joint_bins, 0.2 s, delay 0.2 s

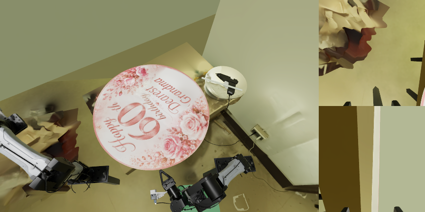R joints 116 148 55 75 87 -74, -12 6 242, 87 48 -2, 1 3 100, 44. L joints 53 75 96 -84 7 11, 176 603 563, 37 31 -88, 64 -76 0, 40. Camera -111 19 1245, 45 -3 -89, -7 -100 -1

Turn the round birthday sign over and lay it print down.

119 125 128 119 129 135 96 128 128 128 128 128 128 109
